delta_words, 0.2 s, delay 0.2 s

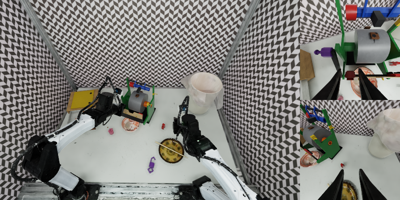R 145 675 419, -14 50 86, 99 -1 16, 35. L -180 702 533, 30 61 73, 92 0 -39, 40. Camera 887, -1 78 63, 100 1 0

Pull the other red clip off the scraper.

R right 0 tipaway 0 open 1 L close 40
